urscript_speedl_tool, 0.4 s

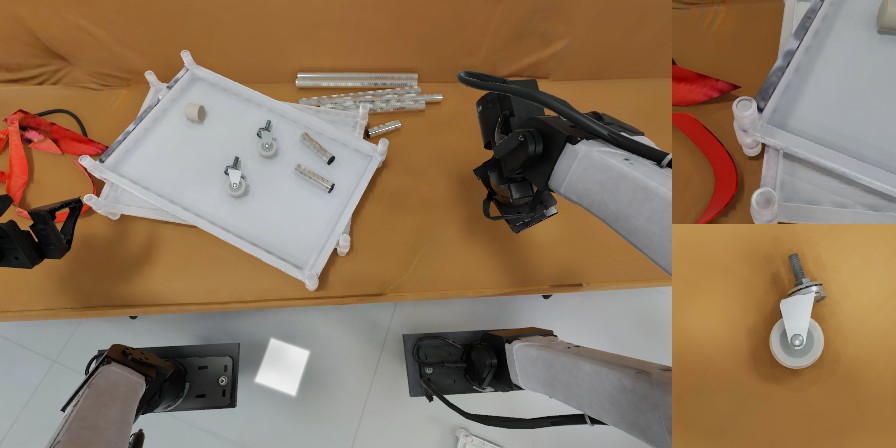R 314 468 234, 50 84 21, 40 -1 -91, 74. L -390 400 178, 6 54 84, 100 -1 -6, 92. Camera 567, 3 93 36, 100 -4 0

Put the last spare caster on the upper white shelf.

speedl(in_tool([0.004, 0.007, 0.029, -0.03, -0.01, 0.01]), a=5) # right
rq_move(50) # right
speedl(in_tool([0.000, 0.000, 0.000, 0.00, 0.00, 0.00]), a=5) # left
rq_move(0) # left
